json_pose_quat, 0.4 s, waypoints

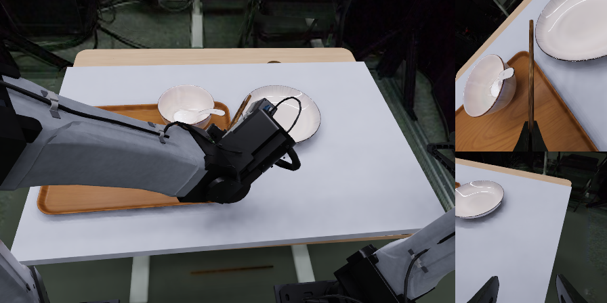R 227 -453 118, 79 32 -53, 37 -93 0, 60. L 278 -55 78, 80 -4 -60, -42 -76 -50, 4. Camera -84 -6 550, 59 -10 -80, -10 -99 5
{"right": {"position": [0.227, -0.453, 0.118], "rotation": [0.094, -0.858, -0.166, -0.477], "gripper": 0.060}, "left": {"position": [0.278, -0.055, 0.078], "rotation": [0.139, -0.835, 0.320, -0.426], "gripper": 0.004}}

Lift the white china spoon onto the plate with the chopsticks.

{"left": {"position": [0.279, -0.045, 0.080], "rotation": [0.139, -0.835, 0.318, -0.428], "gripper": 0.000}}
